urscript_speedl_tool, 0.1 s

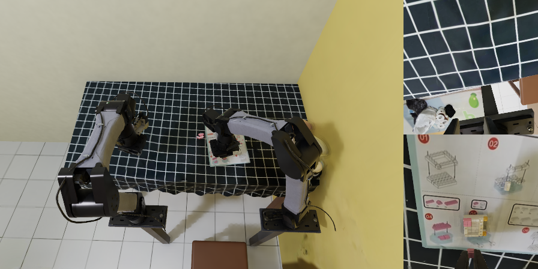R 81 838 414, 1 100 -1, 98 -1 22, 7. L -251 742 382, 0 100 -1, 96 0 -28, 25. Camera 879, -1 85 52, 100 1 0

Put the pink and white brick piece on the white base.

speedl(in_tool([0.000, 0.000, 0.000, 0.00, 0.00, 0.00]), a=5) # right
rq_move(245) # right
speedl(in_tool([0.000, 0.000, 0.000, 0.00, 0.00, 0.00]), a=5) # left
rq_move(182) # left
